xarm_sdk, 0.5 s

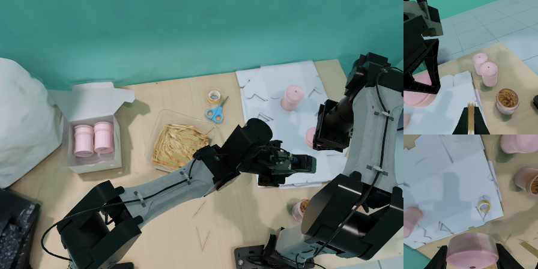R 258 -365 182, 3 7 -100, -90 43 1, 56. L 185 -294 183, -14 -91 -40, -95 24 -21, 9. Camera 14 -44 849, 39 -5 -92, -12 -99 0
right.set_servo_cartesian([258.3, -365.0, 182.0, 179.7, 4.5, -115.7])
right.set_gripper_position(520)
left.set_servo_cartesian([184.9, -293.6, 183.4, -152.2, -63.4, -129.3])
left.set_gripper_position(83)

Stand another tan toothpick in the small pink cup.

right.set_gripper_position(466)
left.set_servo_cartesian([132.8, -329.4, 180.6, -157.6, -75.1, -131.2])
left.set_gripper_position(55)
